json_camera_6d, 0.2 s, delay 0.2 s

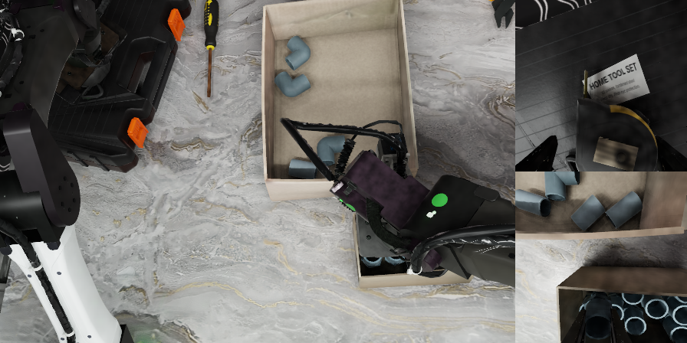R 173 74 783, 2 8 100, 100 -7 -1, 23. L -281 -170 941, -24 12 96, 55 -80 24, 93. Camera 868, -15 -36 -92
{"right": {"position": [0.173, 0.074, 0.783], "rotation": [-0.066, -0.995, 0.080, 0.998, -0.067, -0.010], "gripper": 0.023}, "left": {"position": [-0.281, -0.170, 0.941], "rotation": [-0.799, -0.586, -0.133, 0.549, -0.802, 0.236], "gripper": 0.093}}

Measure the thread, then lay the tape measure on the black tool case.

{"right": {"position": [0.175, 0.084, 0.818], "rotation": [-0.072, -0.983, 0.168, 0.990, -0.091, -0.112], "gripper": 0.012}, "left": {"position": [-0.228, -0.146, 0.889], "rotation": [-0.730, -0.672, -0.124, 0.650, -0.739, 0.178], "gripper": 0.094}}
